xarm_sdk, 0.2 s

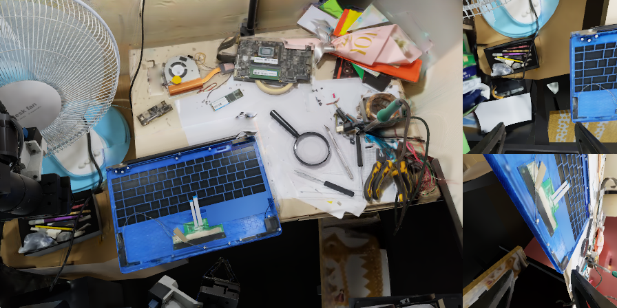R 91 36 35, 78 -12 -61, 58 -23 78, 60. L 217 330 123, 13 0 -99, 8 -100 1, 74. Camera 29 17 810, 36 -1 -93, -4 -100 0
right.set_servo_cartesian([90.9, 36.3, 35.5, 128.1, -6.1, 76.3])
right.set_gripper_position(546)
left.set_servo_cartesian([216.9, 330.1, 123.3, 179.5, -7.6, 4.4])
left.set_gripper_position(673)

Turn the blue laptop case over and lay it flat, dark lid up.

right.set_servo_cartesian([91.1, 47.9, 38.9, 120.6, -4.1, 78.8])
right.set_gripper_position(553)
left.set_servo_cartesian([204.3, 347.1, 133.2, 180.0, -8.6, 0.3])
left.set_gripper_position(675)
